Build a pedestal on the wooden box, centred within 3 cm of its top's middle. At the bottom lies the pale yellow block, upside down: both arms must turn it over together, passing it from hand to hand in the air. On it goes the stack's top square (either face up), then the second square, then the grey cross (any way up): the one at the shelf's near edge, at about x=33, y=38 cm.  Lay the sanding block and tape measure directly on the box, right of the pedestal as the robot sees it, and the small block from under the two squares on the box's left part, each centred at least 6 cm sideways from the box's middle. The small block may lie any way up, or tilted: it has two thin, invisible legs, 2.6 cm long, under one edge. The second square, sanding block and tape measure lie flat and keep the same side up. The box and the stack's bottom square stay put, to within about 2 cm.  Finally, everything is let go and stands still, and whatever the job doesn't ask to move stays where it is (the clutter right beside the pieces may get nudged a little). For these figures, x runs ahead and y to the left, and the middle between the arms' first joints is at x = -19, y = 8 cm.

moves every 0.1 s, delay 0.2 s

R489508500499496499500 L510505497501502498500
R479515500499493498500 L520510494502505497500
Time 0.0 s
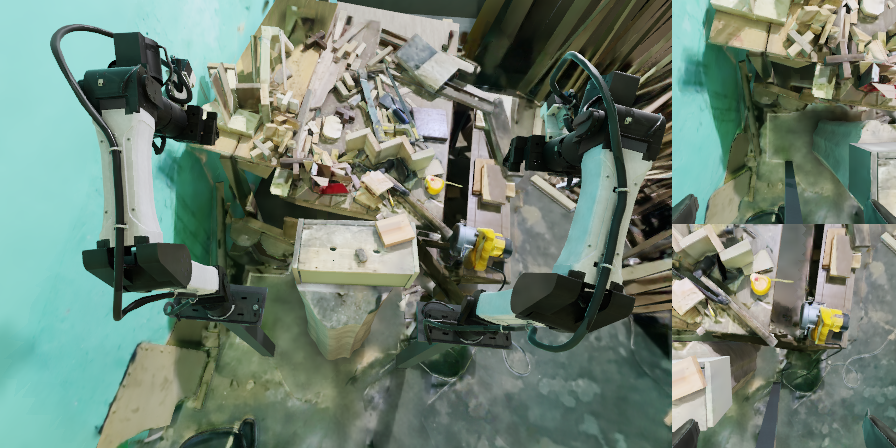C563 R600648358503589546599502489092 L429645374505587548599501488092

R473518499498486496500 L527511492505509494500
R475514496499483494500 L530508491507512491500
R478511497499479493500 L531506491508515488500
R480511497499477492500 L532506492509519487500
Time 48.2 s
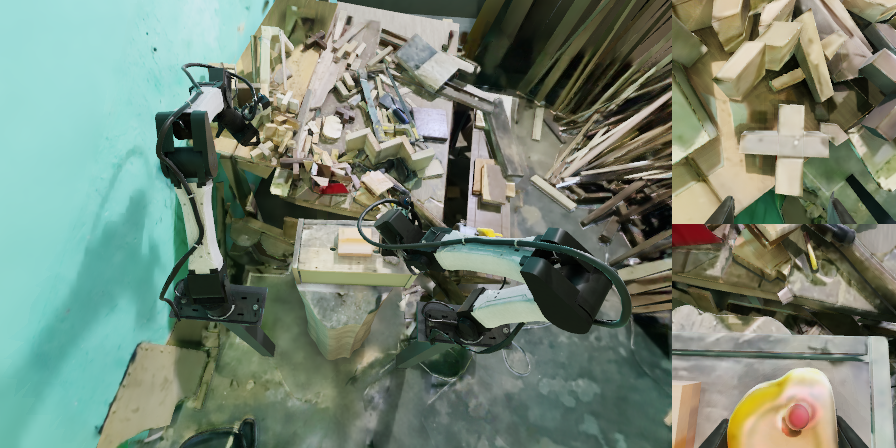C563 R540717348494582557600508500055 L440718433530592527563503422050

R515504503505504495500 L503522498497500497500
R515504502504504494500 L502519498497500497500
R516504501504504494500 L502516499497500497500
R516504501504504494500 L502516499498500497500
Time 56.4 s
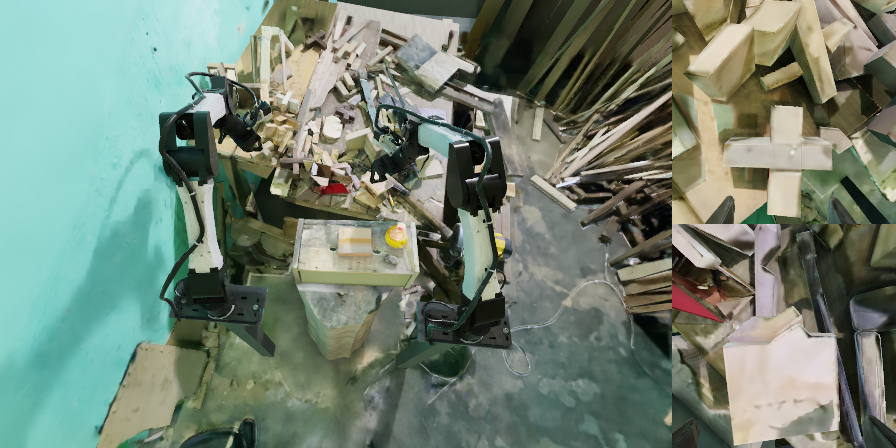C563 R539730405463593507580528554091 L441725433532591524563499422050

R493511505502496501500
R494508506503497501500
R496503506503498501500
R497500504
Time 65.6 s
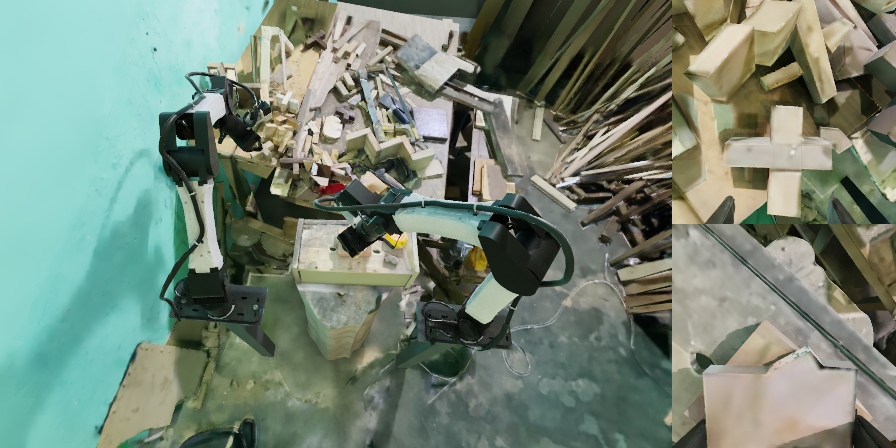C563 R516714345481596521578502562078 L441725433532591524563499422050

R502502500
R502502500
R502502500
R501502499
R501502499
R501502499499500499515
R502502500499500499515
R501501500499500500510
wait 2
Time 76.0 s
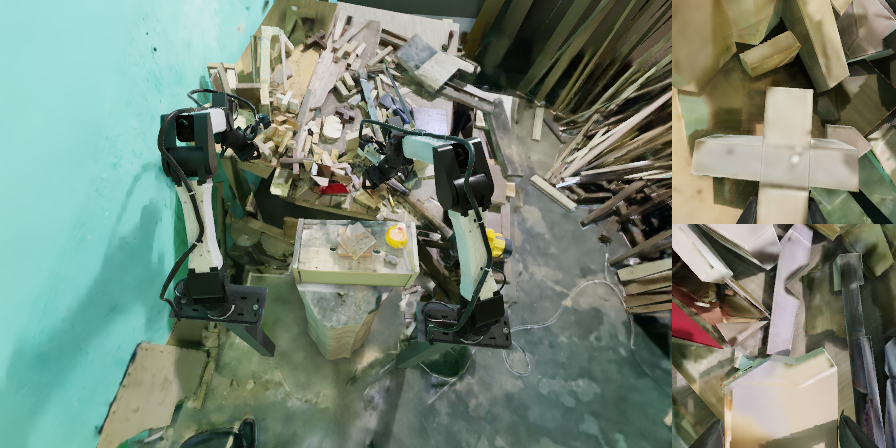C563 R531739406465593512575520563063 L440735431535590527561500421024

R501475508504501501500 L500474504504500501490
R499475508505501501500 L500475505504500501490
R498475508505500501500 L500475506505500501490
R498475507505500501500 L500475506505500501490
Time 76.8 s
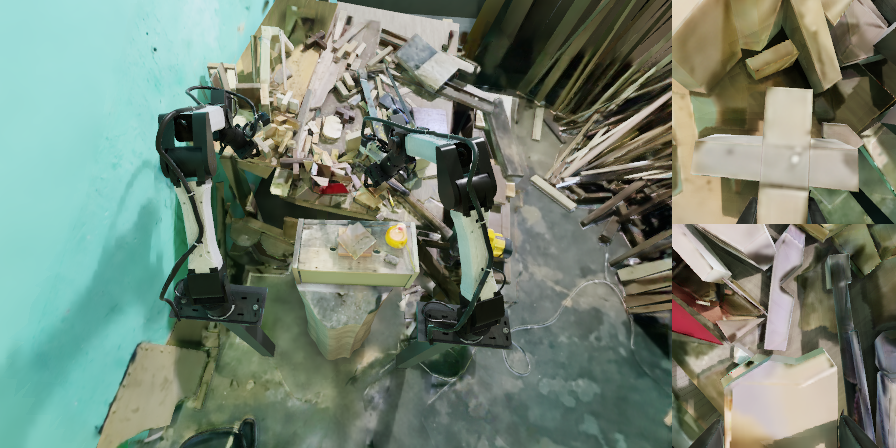C563 R532735406464592513576520562063 L440731431535589529561502421024

hold
R499500503
R499500503
R500500503
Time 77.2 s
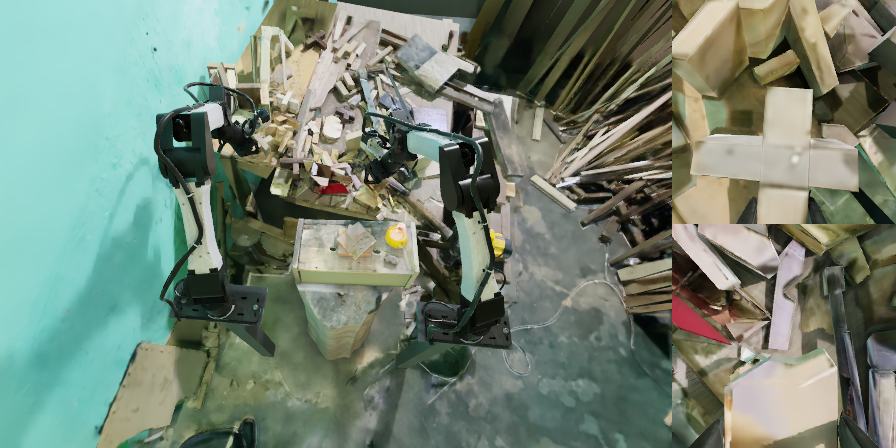C563 R532733406464592514575520563063 L440729431535589530561503421024

R499500503
R500501503
R500502502
R500502500
R500504499
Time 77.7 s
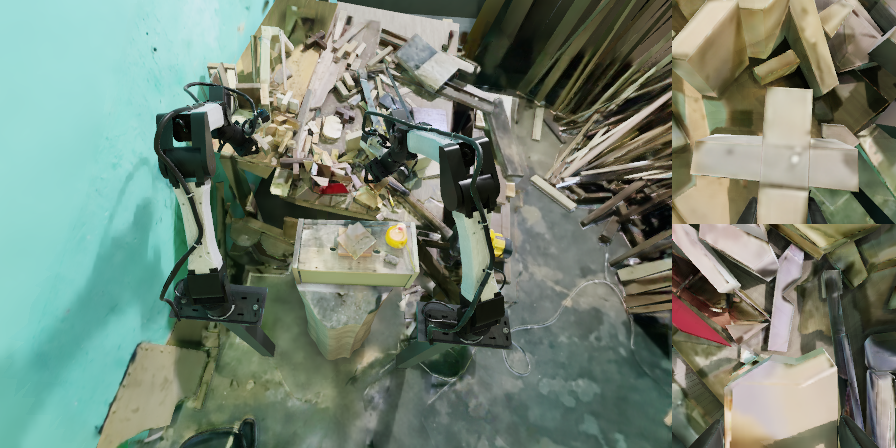C563 R532732407464592515576519563063 L440729431535589530561503421024

R500504499
R500504499
R500504499
R500503499
R500503499
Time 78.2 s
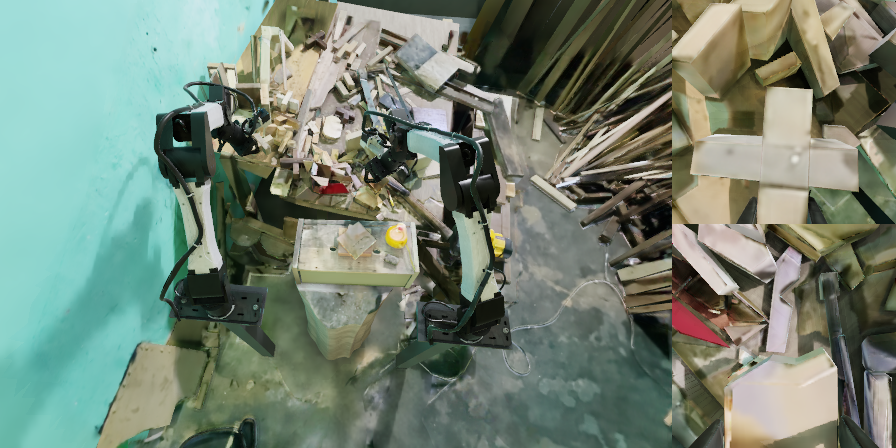C563 R532732407465592515576519563063 L440729432535589530561503421024

R500503499
R500503499
R499487495
R498471491500501500500
R496450488501504499500
R493428489504505499500
R488416484507506499500
R485417480508507499500
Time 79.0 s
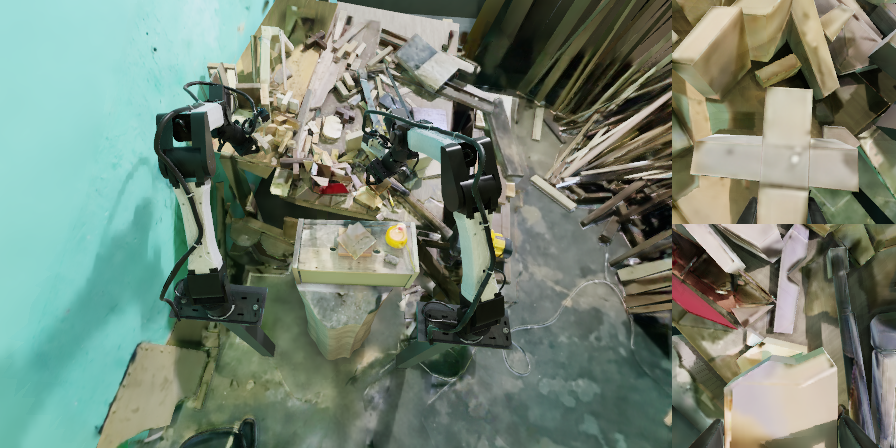C563 R533728403467594510577520561063 L440728432535589530561503421024

R484430467507508498500
R485446455504509498500
R488468449501509497500
R491484449500510497500
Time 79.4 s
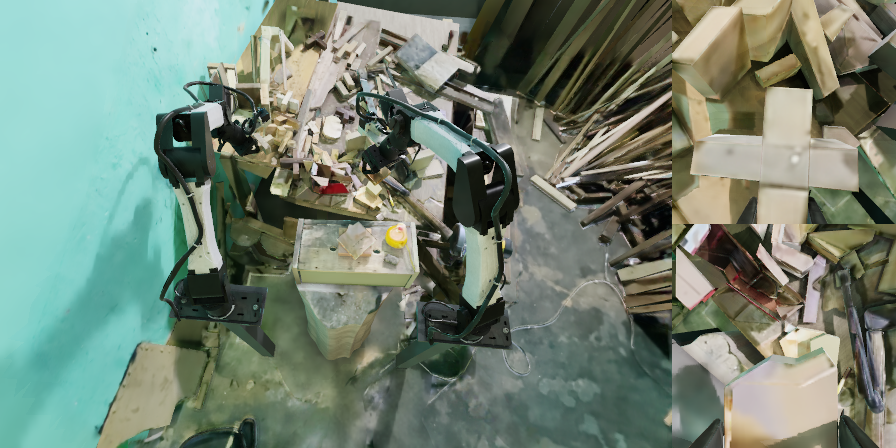C563 R528704395469594518580515559063 L440728432535589530561503421024

R493493451499510497500
R498495468500508498500
R497494471502508499500
R495496467502507499500
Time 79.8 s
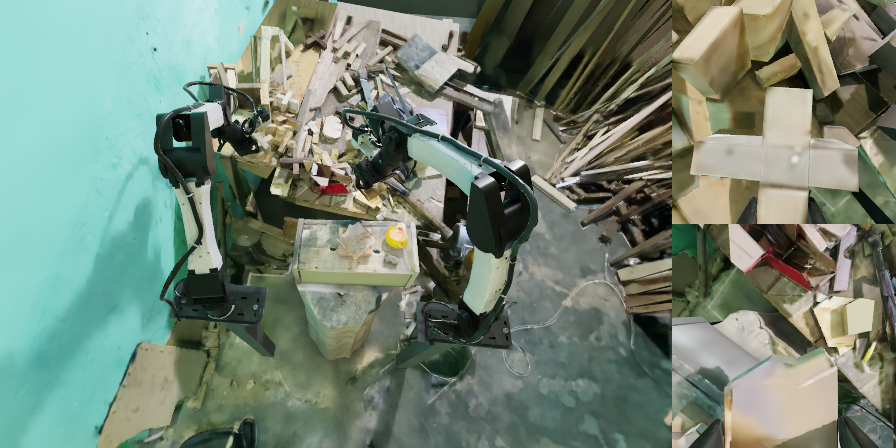C563 R523698379474595517583513555063 L440728432535589530561503421024

R493497457502508498500
R494495469502506499500
R496496470502507499500
R497500467502508499500
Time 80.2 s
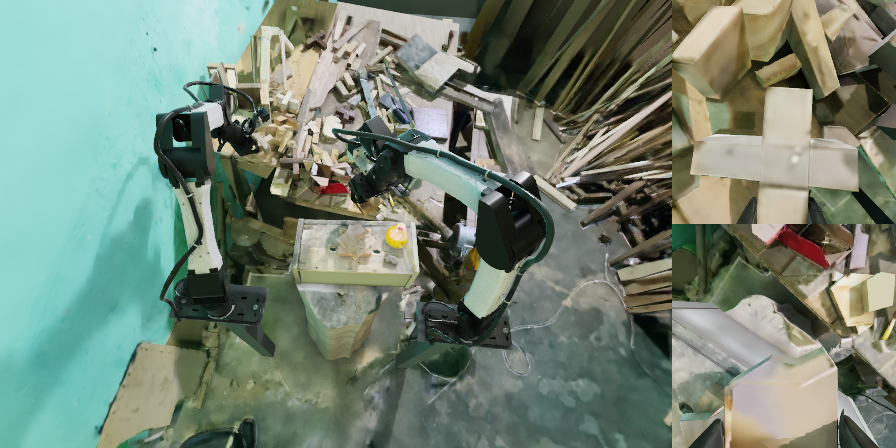C563 R520698368476595519585511552063 L440728432535589530561503421024

R495502458502508498500
R496499470502507499500
R497502473503507500500
R499507473503507500500
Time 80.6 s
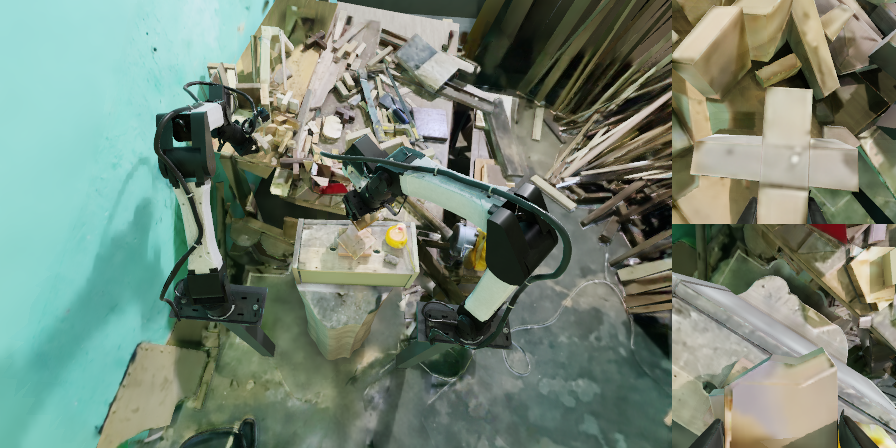C563 R516698357479596519587509549063 L440728432535589530561503421024

R499510469502506499500
R501506478502505500500
R503508489502505500500
R505512494502504501500
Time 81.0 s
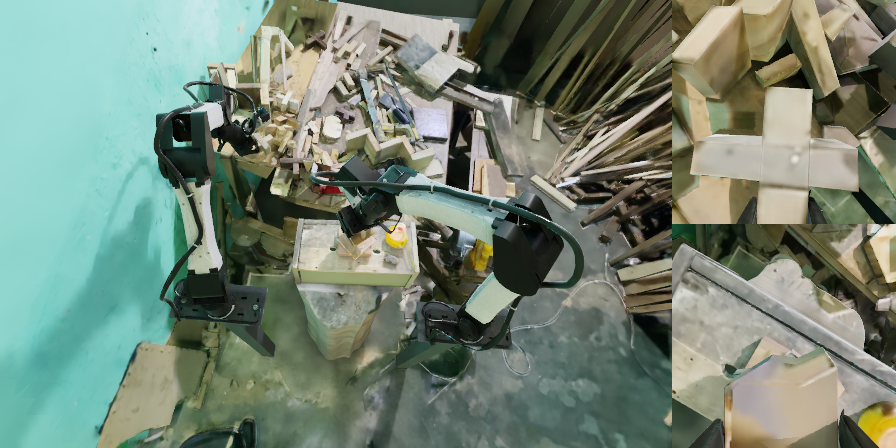C563 R514701348481596521588507547063 L440728432535589530561503421024

R505514494502503500500
R507513493
R506511494
R506511496
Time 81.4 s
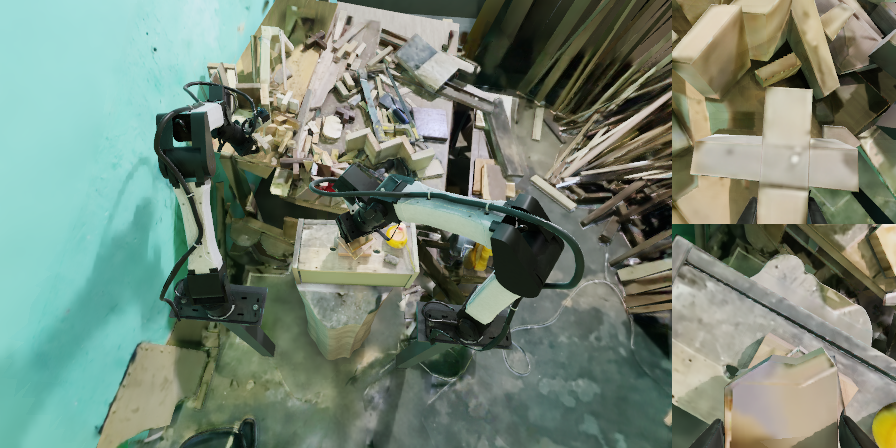C563 R513704347481596522589508545063 L440729432535589530561503421024

R506513496
R506511496
R507512495
R506514496
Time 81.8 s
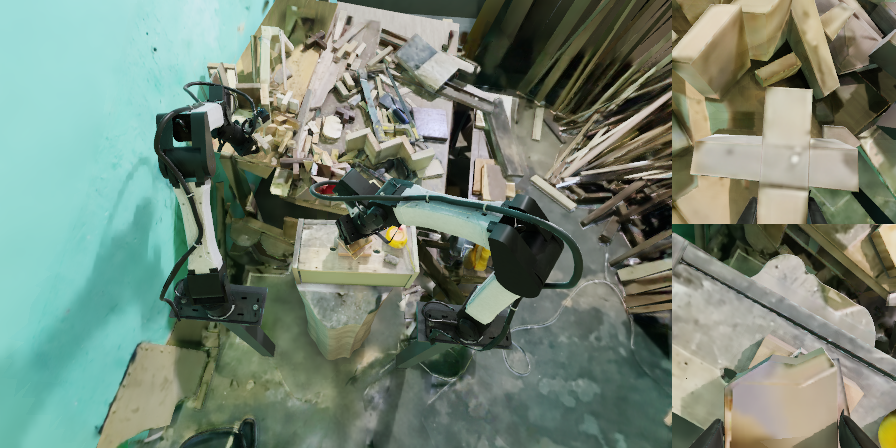C563 R513706347480595523589508544063 L440729432535589530561503421024

R506513495
R507511495
R507510495
R507510495
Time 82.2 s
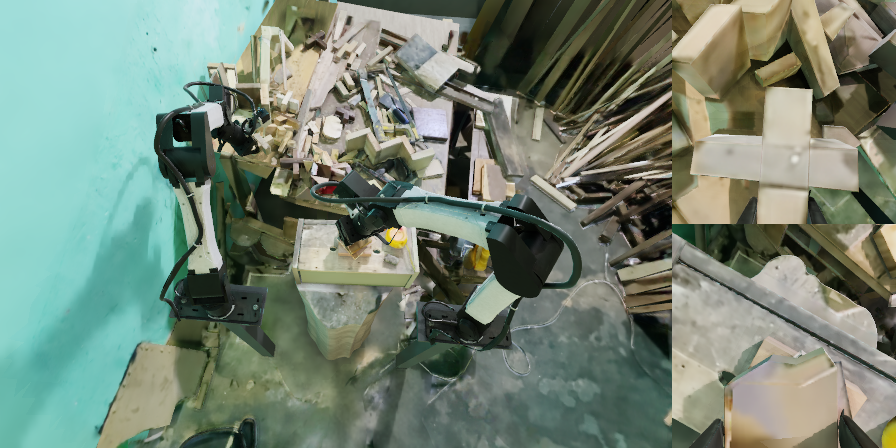C563 R513707347480595523589508544063 L440729432535589530561503421024

R507509496
R507510495
R505506496
R502503498
R502501499
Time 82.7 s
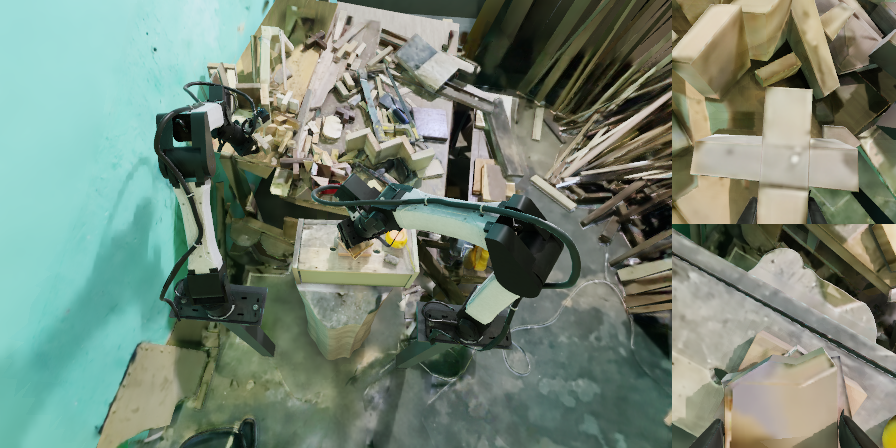C563 R514709346481595523590507544063 L440729432535589530561503421024

R502501499
R502501499
R502501499
hold
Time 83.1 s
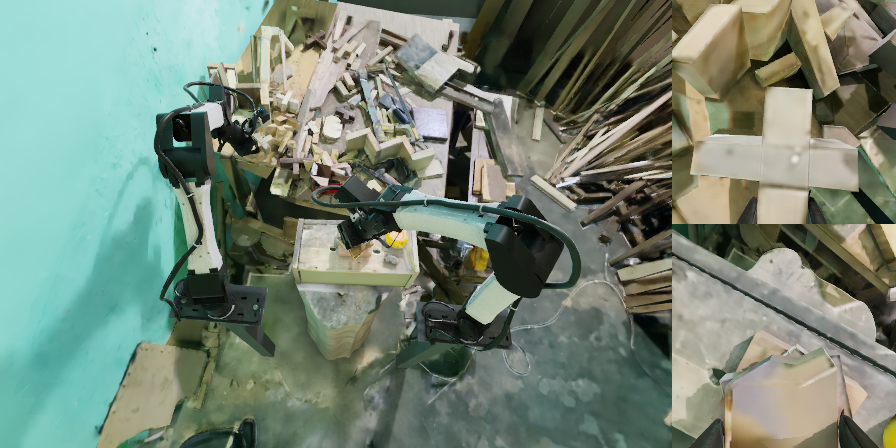C563 R515709346481595524590507543063 L440729432535589530561503421024

R501501499500500500521
R501501499499500500521
R499498501500500500511
R497496503
